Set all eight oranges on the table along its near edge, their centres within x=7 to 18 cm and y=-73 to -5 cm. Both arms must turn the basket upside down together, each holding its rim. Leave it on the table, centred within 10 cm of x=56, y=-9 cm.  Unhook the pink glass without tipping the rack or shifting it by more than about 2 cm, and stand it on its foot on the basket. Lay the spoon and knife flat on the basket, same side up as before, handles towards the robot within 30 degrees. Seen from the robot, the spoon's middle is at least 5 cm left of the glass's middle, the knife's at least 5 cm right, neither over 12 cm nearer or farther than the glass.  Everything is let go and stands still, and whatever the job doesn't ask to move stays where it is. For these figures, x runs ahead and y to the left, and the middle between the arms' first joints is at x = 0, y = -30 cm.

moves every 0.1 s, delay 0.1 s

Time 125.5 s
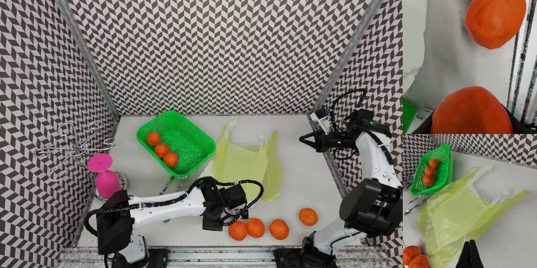C551 R596663373433557547572535560000 L511704312506599512493513401063

L527548520505501494500
L526539518505501494500
L524530516505501493500
L521526514504501494500
L517519512503501495500
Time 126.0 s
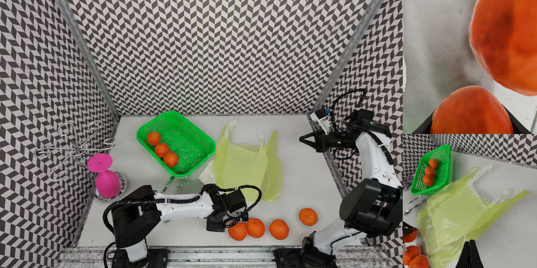C551 R596663373433557547572535560000 L515719316508599514493514401063

L515512510503501496500
L513507507503501497500
L511506506502501498500
L509506505
L509506505
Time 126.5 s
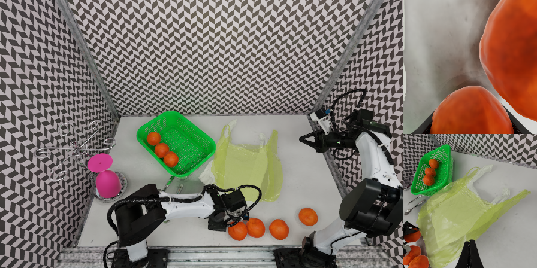C551 R596663373433557547572535560000 L516721317510598515493516401063

L509506505
L509506505
L509506505
L509506505
L509504505
L508502504
L508502504
L507502504
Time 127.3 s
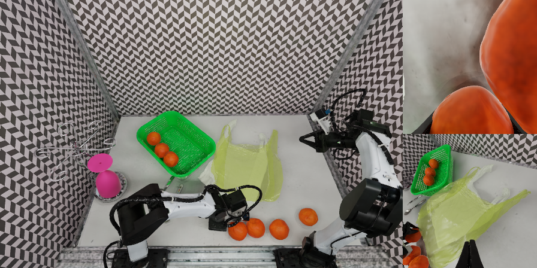C551 R596663373433557547572535560000 L517722317510598515492515401063

L507502504
L507502504
L507502504
L507502504
L506502503
L505502503
L503501502
L503501502
L502501502
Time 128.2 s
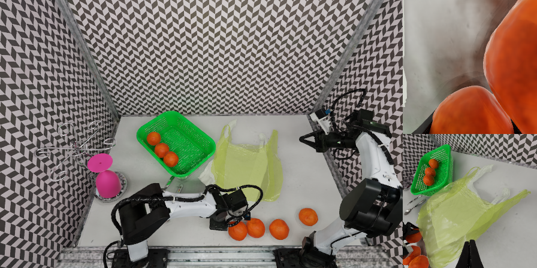C551 R596663373433557547572535560000 L518722318510598515493516402063

L502501502
L502501502
L502501501
L502501501
L501501501
L501501501
L501501501
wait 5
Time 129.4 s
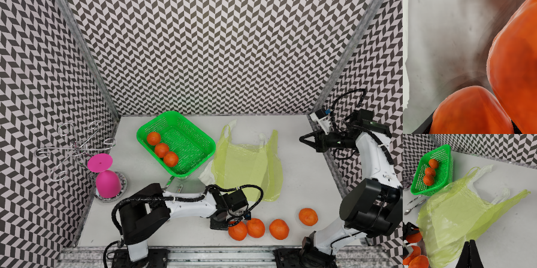C551 R596663373433557547572535560000 L519722318511598516493517402063

hold
hold
hold
L498501499500500500522
L498500499500500501522
L497499499499500501513
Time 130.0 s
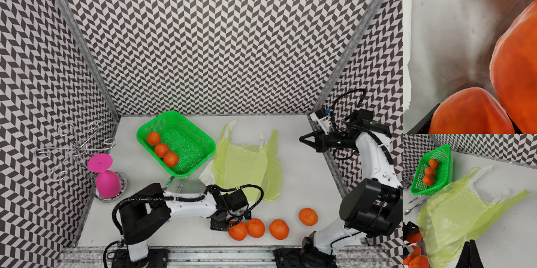C551 R596663373433557547572535560000 L519723319512598517493518402077

L497496498
L495482495
L494468492
L492448489
L492429488
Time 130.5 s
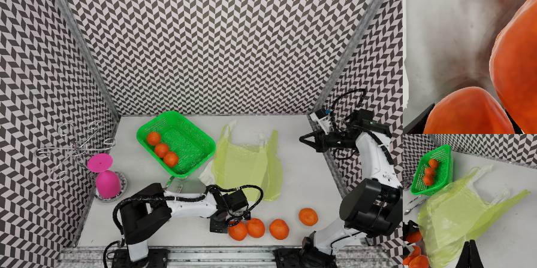C551 R596663373433557547572535560000 L518720318509598516492517402084

L491415485
L484411483
L468427502499487504500
L454444523500475508500
L443467545501464511500
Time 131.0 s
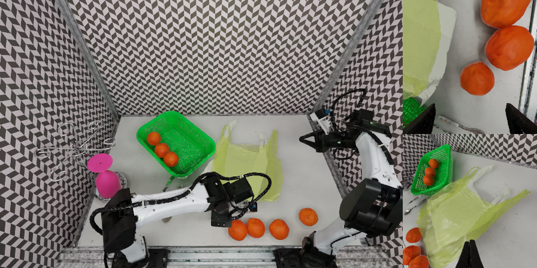C551 R596663373433557547572535560000 L518693318514597520497520402084

L439480559502457511500
L442489564502455511500
L445492565503454510500
L448489565504455509500
L449487564505454508500
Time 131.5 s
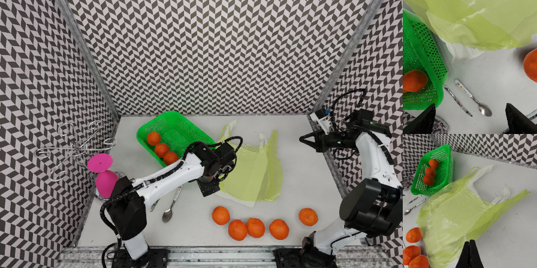C551 R596663373433557547572535560000 L499689346490596525547526416084

L450490561505455509500
L450495557504455509500
L453505545503460510500
L457512534502464511500
L460516526500468511500
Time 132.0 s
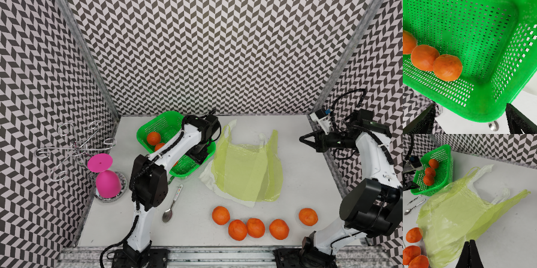C551 R596663373433557547572535560000 L483692375469593520582537456084

L464518525501469511500
L472508513500478508500
L480497500500486506500
L488486490499493504500
L493482491500497503500
